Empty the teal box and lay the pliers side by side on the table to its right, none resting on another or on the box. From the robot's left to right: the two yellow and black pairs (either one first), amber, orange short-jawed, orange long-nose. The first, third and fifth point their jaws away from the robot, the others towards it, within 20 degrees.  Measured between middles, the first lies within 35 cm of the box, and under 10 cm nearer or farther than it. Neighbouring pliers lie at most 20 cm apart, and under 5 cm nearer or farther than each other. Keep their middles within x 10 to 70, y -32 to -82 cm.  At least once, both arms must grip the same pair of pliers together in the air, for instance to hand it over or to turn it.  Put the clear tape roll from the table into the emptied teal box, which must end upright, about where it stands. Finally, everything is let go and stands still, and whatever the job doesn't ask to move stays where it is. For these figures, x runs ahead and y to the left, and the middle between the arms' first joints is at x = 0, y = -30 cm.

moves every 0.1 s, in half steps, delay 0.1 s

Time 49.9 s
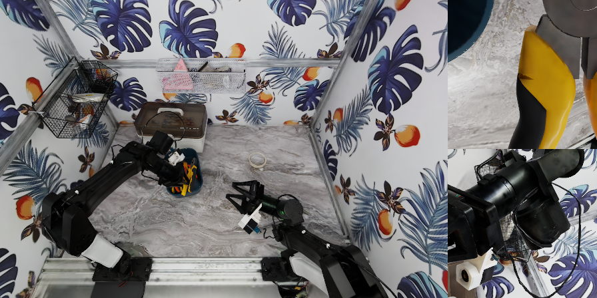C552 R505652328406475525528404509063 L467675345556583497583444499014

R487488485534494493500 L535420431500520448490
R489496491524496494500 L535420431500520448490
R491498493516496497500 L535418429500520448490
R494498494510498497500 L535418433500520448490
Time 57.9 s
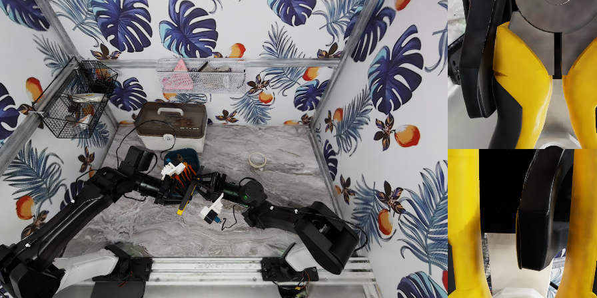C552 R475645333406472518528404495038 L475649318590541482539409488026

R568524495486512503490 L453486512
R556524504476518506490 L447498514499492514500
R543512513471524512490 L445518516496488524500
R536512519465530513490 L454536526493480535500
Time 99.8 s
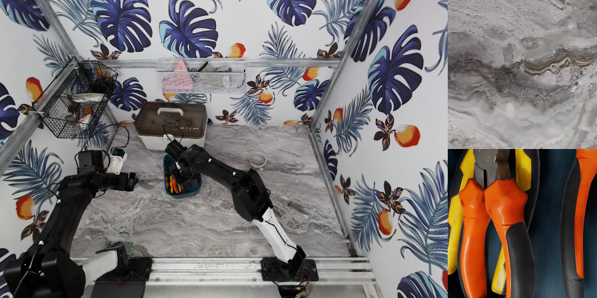C552 R457700362473595513585517550030 L404681356508584554599501483083

R488526503
R492524503498502500500
R494524500
R494526500
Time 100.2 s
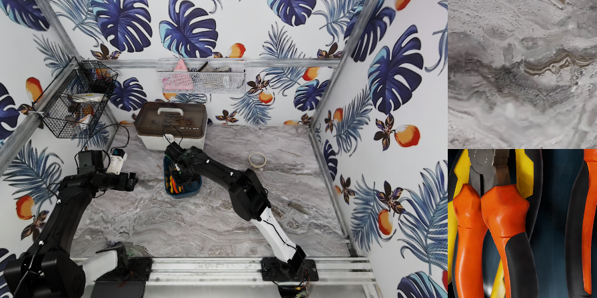C552 R456704363473596512585517550030 L404681356508584554599501483083

R494520502
R494516500
R496516500500500500500
R498516498
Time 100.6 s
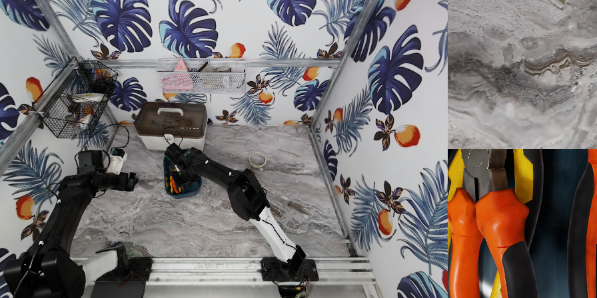C552 R455706363473596512585518550030 L404681356508584554599501483083

R500516498
R500512498
R500510498
R500510498
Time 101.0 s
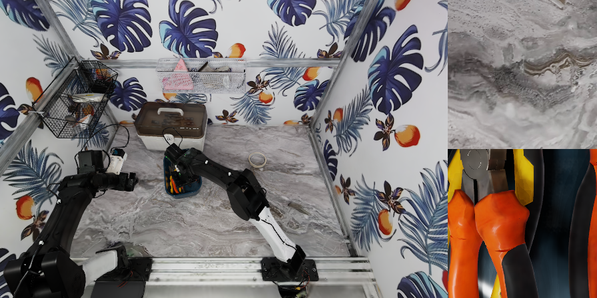C552 R455706363473596512585518550030 L404681356508584554599501483083

R500510498
R500510498
R502510498
R504510498
R504506498
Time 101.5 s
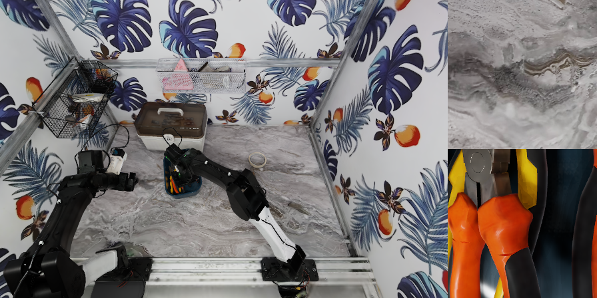C552 R454707363473596512585518550030 L404681356508584554599501483083

R502504498
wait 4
R498508502
R494516502
R494520502
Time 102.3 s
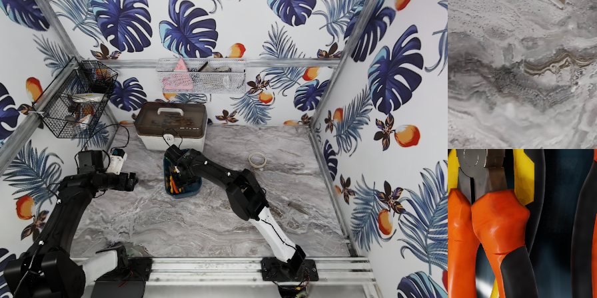C552 R455708363473596512585518550030 L404681356508584554599501483083

R494522502
R494520502
R494518504
R496512504
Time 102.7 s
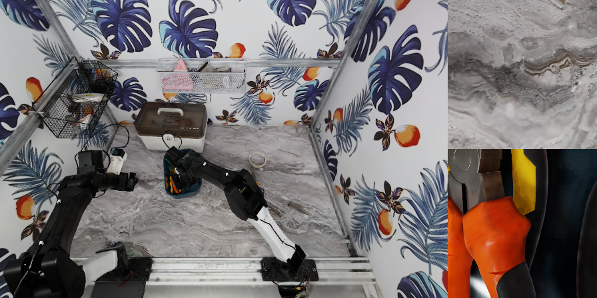C552 R454711363474596512585517550030 L404681356508584554599501483083

R496512502
R494512502
R496510502
R498508502
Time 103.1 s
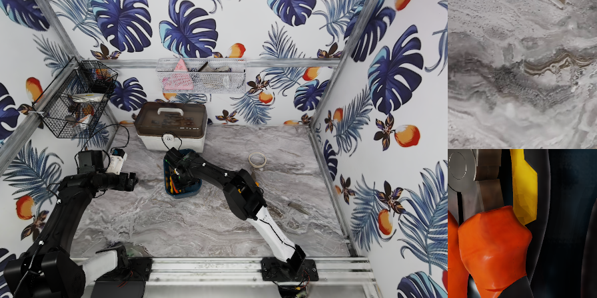C552 R453713363473596512585518550030 L404681356508584554599501483083

hold
hold
hold
R500500500500498500470
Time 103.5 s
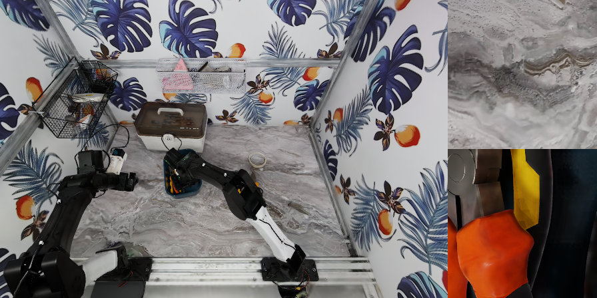C552 R453714363473596512585518550030 L404681356508584554599501483083

R500500500500498500470
R504502502502498498485
R504502502502498498485
R504502502500498498485
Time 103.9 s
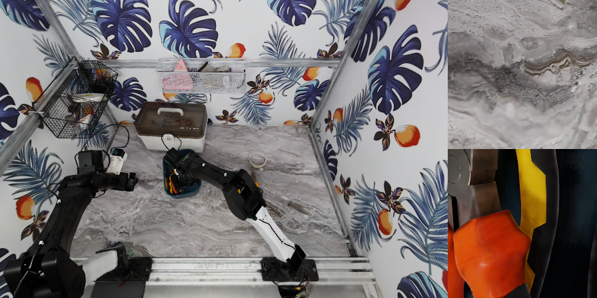C552 R452713363472595511585519549016 L404681356508584554599501483083

R504502502
R504502502
R504502502
R504502502
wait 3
R502498500
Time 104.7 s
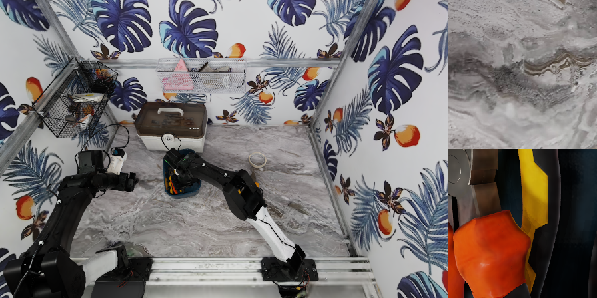C552 R452713363472595511584519550015 L404681356508584554599501483083

R502494500498500502490
R502486500496500506490
R502480500493500513490
R502468498486498521490
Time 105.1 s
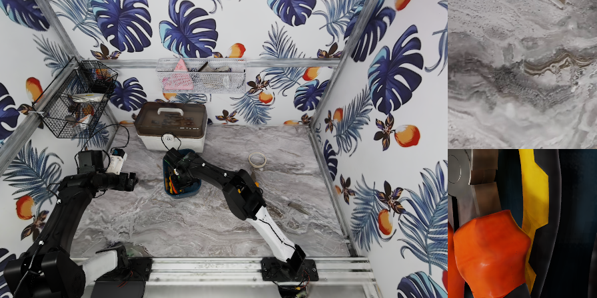C552 R452713363472595511584518551015 L404681356508584554599501483083

R504456498482498529490
R504436498481498538490
R504416500479498544490
R504390502480498548490
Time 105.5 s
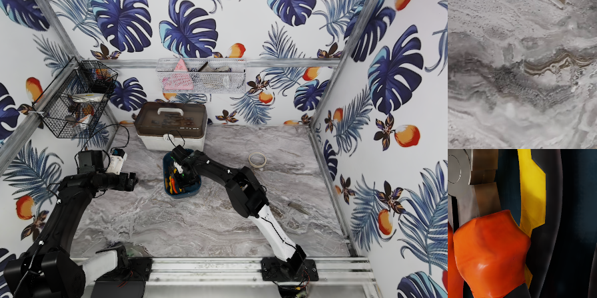C552 R453714363463593502581531550015 L404681356508584554599501483083

R500366506480498552490
R488370503489498545490
R474378496497496538490
R469394490504494532490
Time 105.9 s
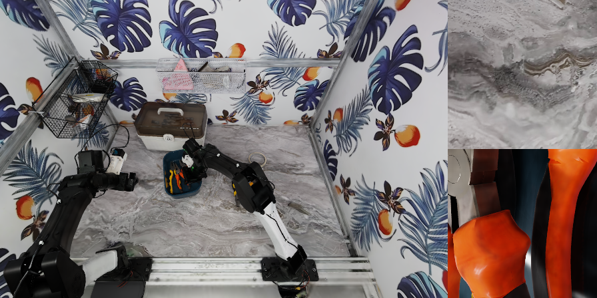C552 R459710365453588492578546542015 L404681356508584554599501483083

R467404487504494528490
R469408490506494526490
R471408492508496523490
R473414494508496521490
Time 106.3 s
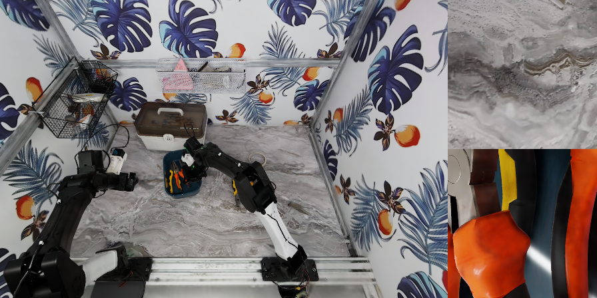C552 R458706365448585489575551541015 L404681356508584554599501483083

R480430498507498517490
R486456503505500512490
R493484509504502506490
R497502508
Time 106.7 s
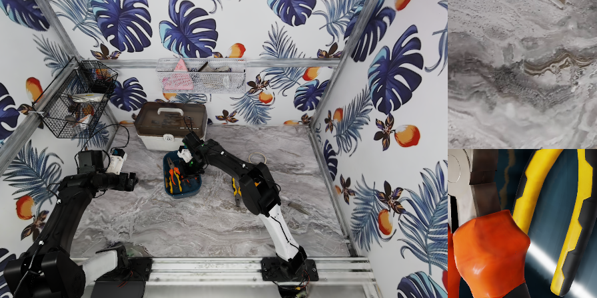C552 R455696363442581491570556545015 L404681356508584554599501483083

R499506508
R500506506
R502508506
R502508504
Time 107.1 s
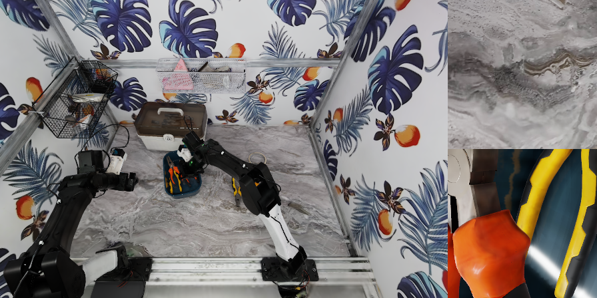C552 R454696364441580491570556545015 L404681356508584554599501483083

R502508504
R504508502
R504508502
R504508502
R504508502
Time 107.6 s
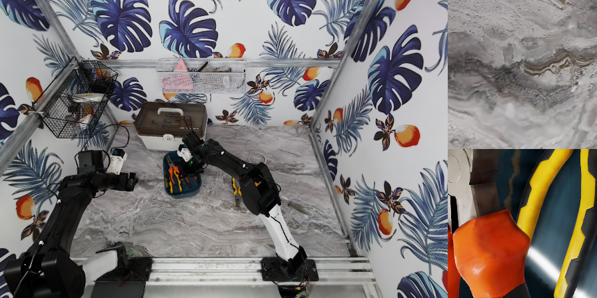C552 R454696364441580492570556545015 L404681356508584554599501483083

R502508500
R502508500
R502506500
R502506500
R502506500
R530500496498502498490 L521500512494492498460
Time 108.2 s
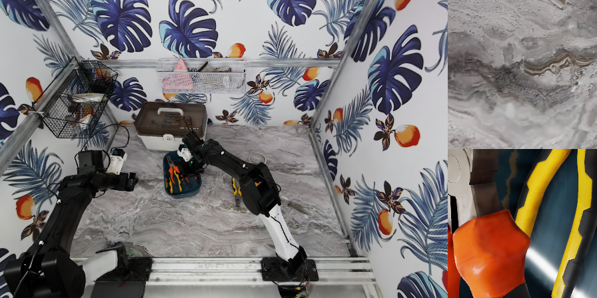C552 R455696364441580493570556545015 L404681356508584554599501483083

R558494494498506498490 L544500527490484495460
R581486488498508498490 L563498539485476493474
R586458499504510504490 L562494545483468491494
R581442508511510509490 L556492544481460491500
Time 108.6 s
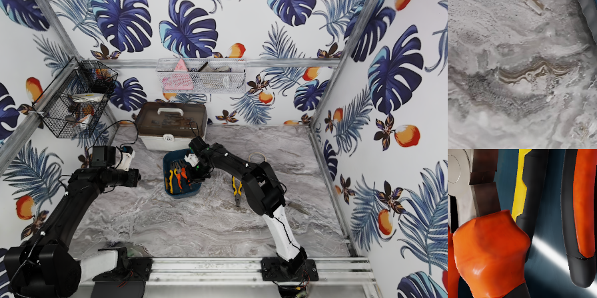C552 R462702361445583489574554539015 L411682359508586550599499485041

R576452502511508509490 L553496540481458491500
R576468496506506506490 L555498536479458492500
R576480492504504504490 L555500534479458492500
R576484492504504504490 L555502534477460492500
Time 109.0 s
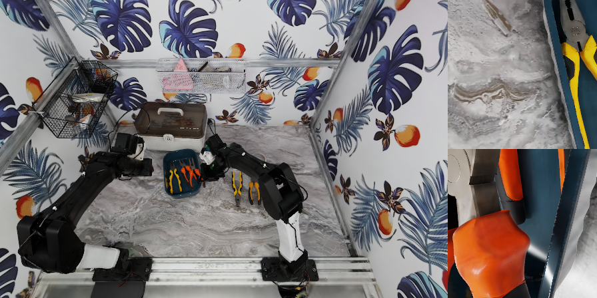C552 R479698361444583495577554534015 L424681367505590543600493502039

R578482492504504506490 L555502532477460494500
R578480492504504506490 L556506530477462494500
R576478492507504508490 L558506526475462494500
R573480490505504508490 L558506526475462494500
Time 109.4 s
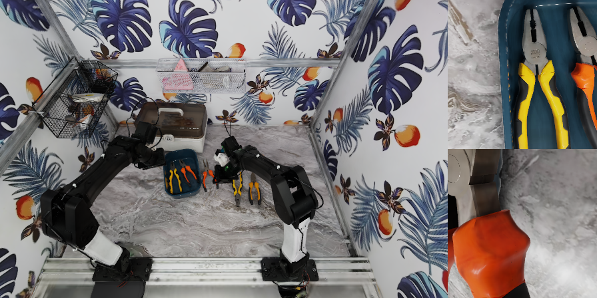C552 R493699361446584498580552529015 L435680375504593536598489519039

R573484486504502506490 L558508524474462496500
R573484486502502506490 L558510522474462496500
R575486484502502506490 L556512518472464496500
R577488482500502506490 L541514509474470500500
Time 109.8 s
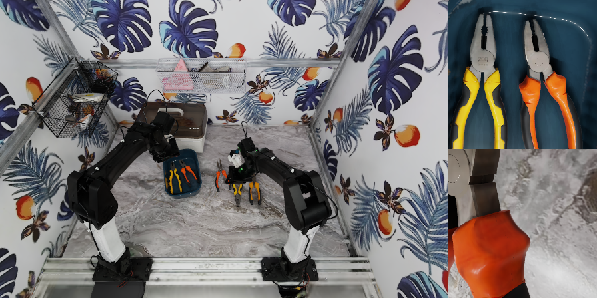C552 R507699360446584503582552524015 L447679383504596529593486535039

R576490476498502504490 L530514500476476500500
R576492474498502504490 L517516487478482502500
R576492472496502504490 L511514485482486501500
R576492470496502504490 L507514483484492503500
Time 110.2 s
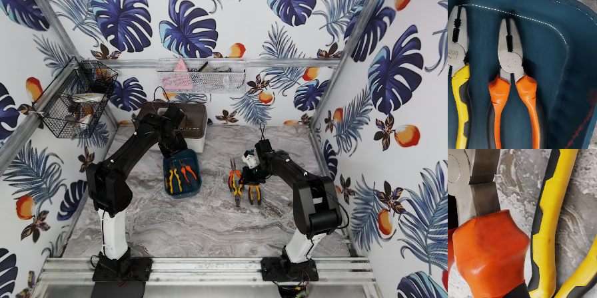C552 R522700360447584507584551520015 L452679386503597523588486546039

R574494470496502504490 L505514484486496503500
R574494468494500504490 L503516486488498503500
R572494466494500504490 L501516486490500503500
R572494468494500506490 L503516488490500503500
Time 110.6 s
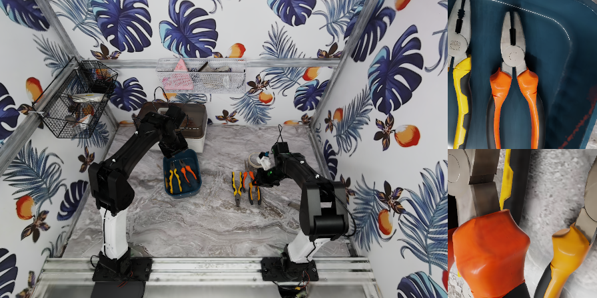C552 R537701359448585511585550514015 L452679385502598521586487549039

R569496465494500506490 L503516490490500503500
R569496465494500506490 L503514490492500503500
R567496463492500507490 L502510494
R565498463493500509490
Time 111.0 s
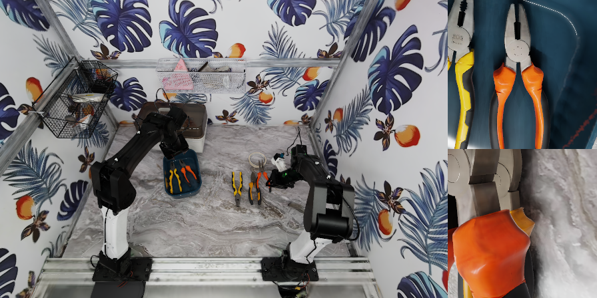C552 R552702358450586515587549510015 L453681385502598518586489549039

R563500465491500509490
R564502469491500509490
R564502473491500509490
R566502477492502507490
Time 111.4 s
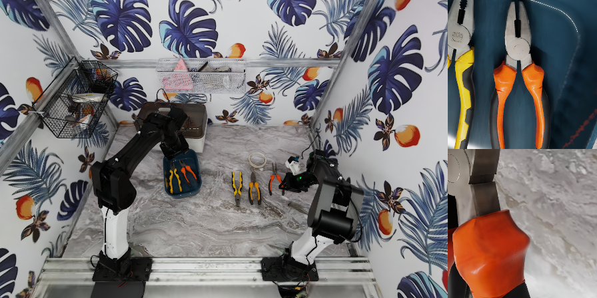C552 R566703355452586517587548505015 L453681384502598518586490549039

R568502477492502507490
R538500477490498507490
R526516478491496509490
R516526477489496509490
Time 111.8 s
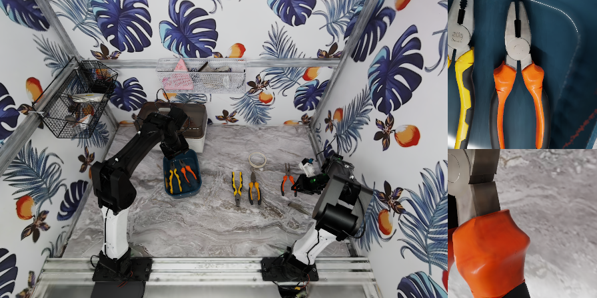C552 R578704354453586520588547501015 L453681384502598518586490549039

R516530477489498511490
R513532481491500509490
R503528486494498506490
R493526488494496506490
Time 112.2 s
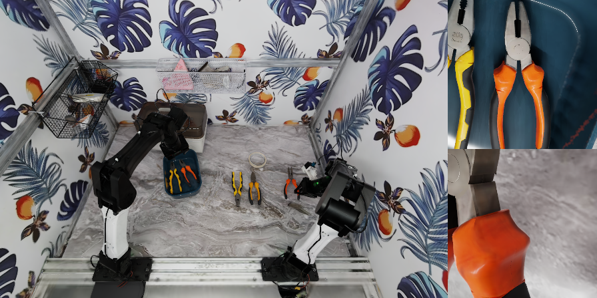C552 R582709353453586519588548500015 L453681384502598518586490549039

R487524485493496509490
R484524481491498511490
R484524481491498511490
R482524479491498511490
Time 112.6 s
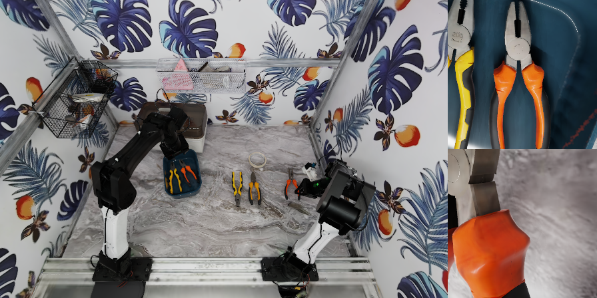C552 R583712354454586520588547501015 L453681384502598518586490549039

R483522481491498511490
R483522481491498511490
R483516481491498511490
R480512479489498511490
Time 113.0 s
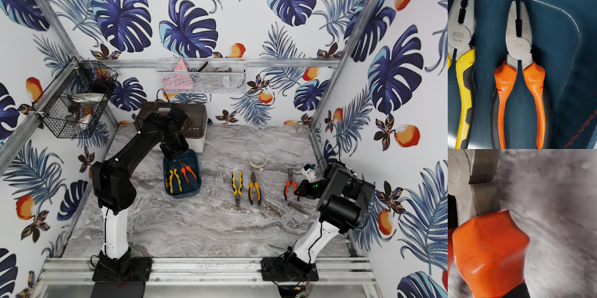C552 R583715354454586520588547501015 L453681384501598518586490549039

R480508479489498511490
R480506479489498511490
R480506479489498511490
R480506479489498511490
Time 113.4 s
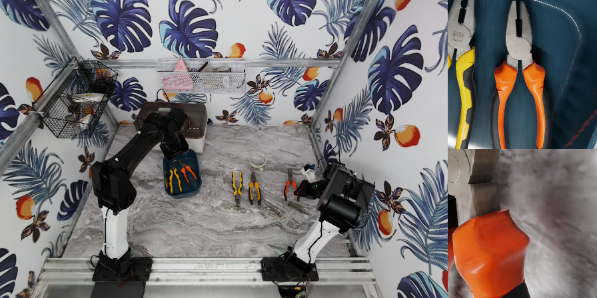C552 R584715354454586520588547501015 L453681384501598518586490549039

R482504479489498511490
R485500483493498509490
R489498487494500506490
R491498493
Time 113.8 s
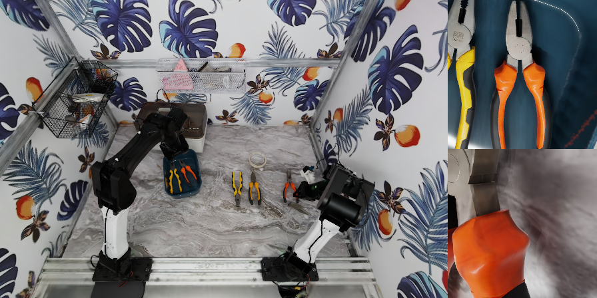C552 R582716352451586516587549500015 L453681384501598518586490549039

R494498496
R496500500
R498500500
hold
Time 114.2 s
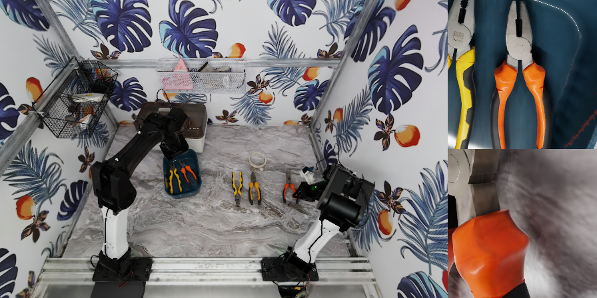C552 R582716351450586515586550499015 L453681384501598518586490549039

hold
hold
hold
hold
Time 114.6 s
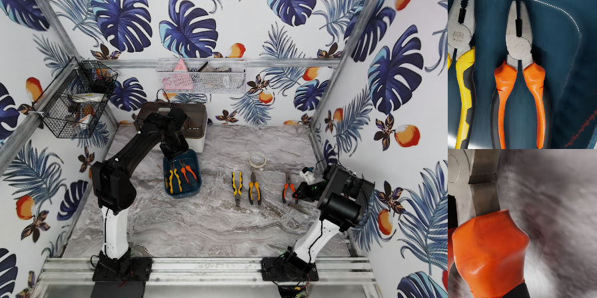C552 R581716351450585515586551499015 L453681384501598518586490549039

R500498502502500500514 L505522486496500502488
R500500502502500500513 L510546473492500503488
R502500502502500500512 L515564461488500503494
R508504501500498494500 L525562464492500503500
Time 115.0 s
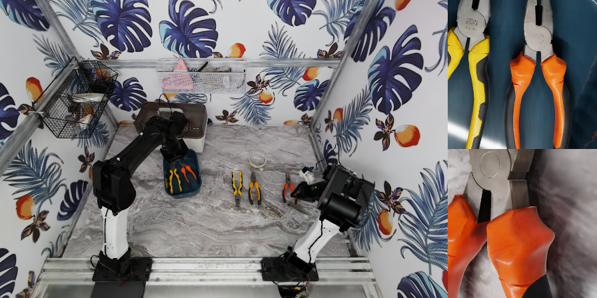C552 R580715351448584516585553499027 L452688380499599511587495550027

R516492499500498494500 L528558470496500500500
R524480496500498494500 L526560476496498500500
R524478496500498494500 L521540486
R528462494499498488500 L518546495500498498500
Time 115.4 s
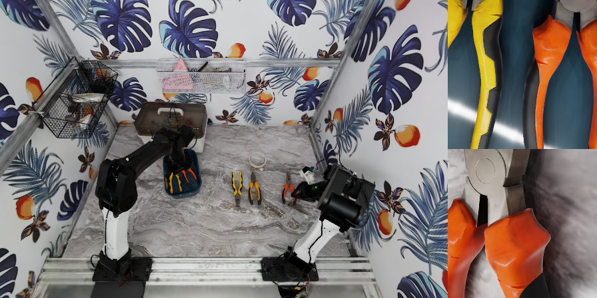C552 R581715351448584516585553500028 L454700373495600504587502549027

R525452490499498484500 L516556497
R521450490499498484500 L514554497498498498500
R517442491500498478500 L514544501
R509444489500498474500 L515532509
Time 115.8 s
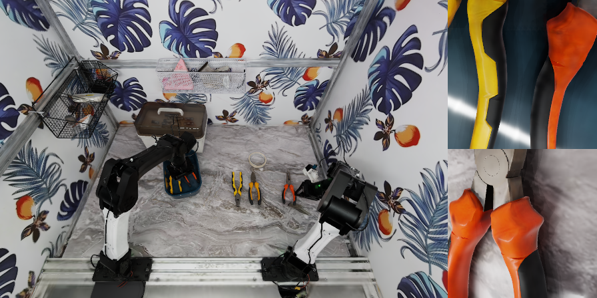C552 R583711351451585517586550500028 L455706371495600502587503550027

R505448488498500474500 L510536505
R503458490496502478500 L508536499
R499470488495502482500 L508532499
R499476488493502483500 L508526499
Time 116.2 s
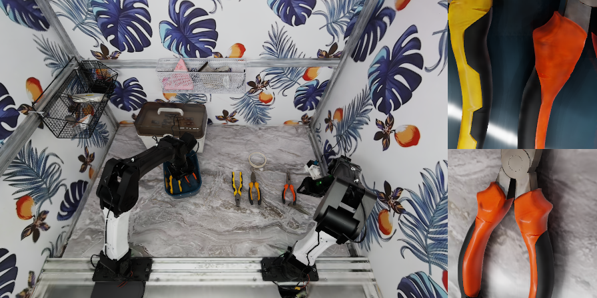C552 R584703350460590519591540502028 L456708372496600505586501550027

R497476490495502482500 L508522499
R497474490497502482500 L508522499
R499476490497504484500 L508522499
R499478488497504484500 L508518501
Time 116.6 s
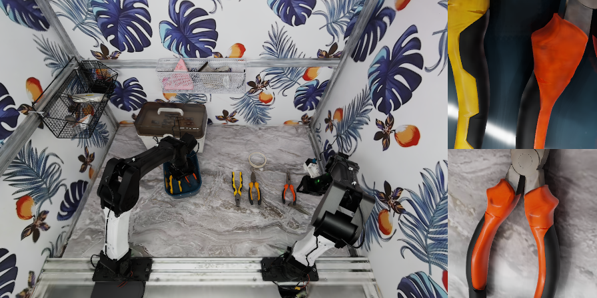C552 R583700350465592518594535502028 L456710372496600504586501550027

R499484488495504486500 L508506503
R499488488495502490500 L506496506
R503492490495502492500 L504492506
R503494492496502494500 L505492508
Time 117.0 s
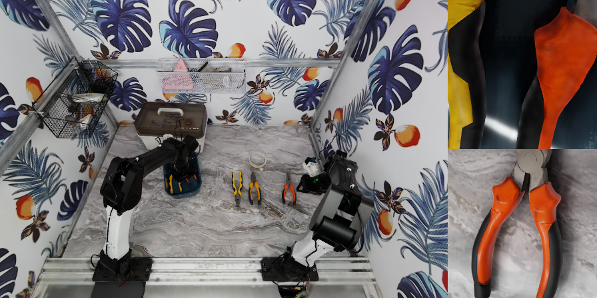C552 R582698350469593518595531502028 L456712372496600502586503550027

R503494492498502494500 L504492506
R504494494498502494500 L502494506
R504494496498502494500
R502496496
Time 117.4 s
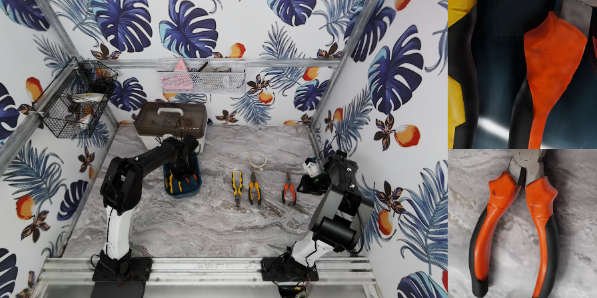C552 R583698349470594517595530501028 L457712373496600503586502550027

hold
hold
hold
hold
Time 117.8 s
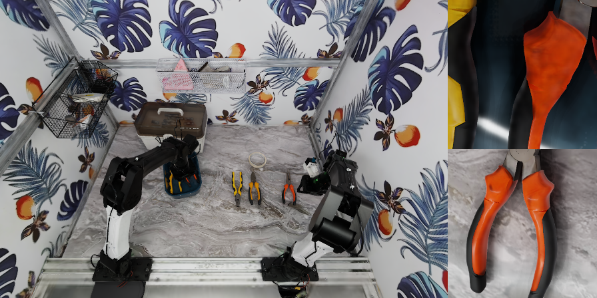C552 R583698349472595516596529500028 L457712373496600503586502550027

hold
L500510500502502502500
L498518500
L498524500
L494530496500502506500
L494532494498502506500
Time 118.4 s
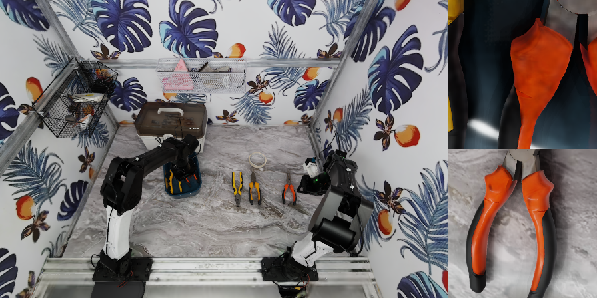C552 R583698349472595516596529500028 L457712374497600505586500550027

L492532495499502508500
L491532493498502506500
L491530491498502506500
L491526491498502506500
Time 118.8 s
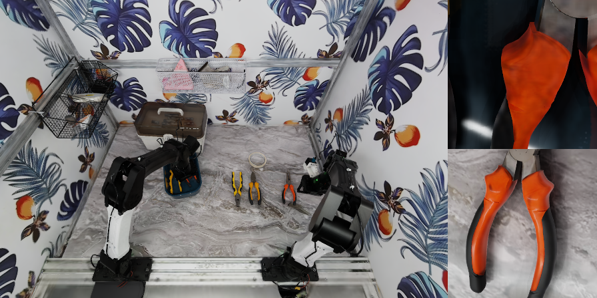C552 R583698349472595516596529500028 L458715374497600505587500550027

L491520493498502506500
L491518493498502506500
L489518493496500506500
L489518491496500506500
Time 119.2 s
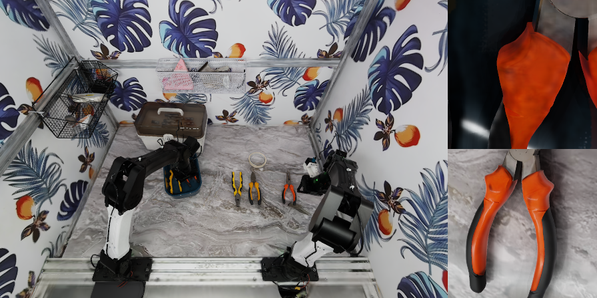C552 R583698349472595516596529500028 L458715374497600505587500550027

L489518491496500506500
L489514493498500506500
L494508496
L498504498
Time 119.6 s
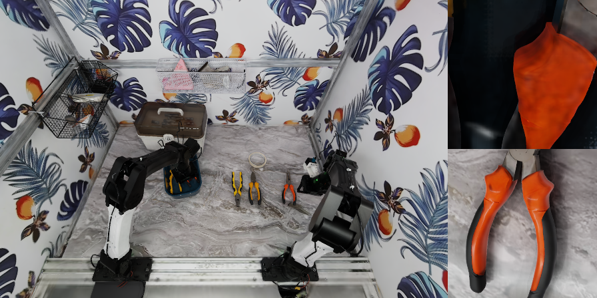C552 R583698349472595516596529500028 L457717373495600504587502550027

hold
hold
hold
hold
